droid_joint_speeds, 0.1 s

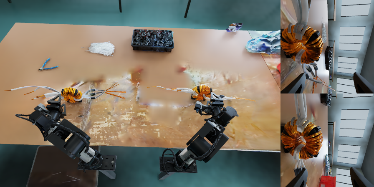R joints -47 86 34 37 -46 -102, 348 -428 178, 98 0 -19, 19 1 98, 69. L joints 60 86 34 32 60 -71, 300 459 173, 98 -3 -18, 18 -2 98, 80. Camera -158 3 986, 54 -1 -84, 2 -100 2

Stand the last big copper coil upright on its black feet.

[0.00, 0.00, 0.00, 0.00, 0.00, 0.00, 0.26, 0.02, 0.00, -0.01, -0.07, 0.01, 0.05, 0.14]
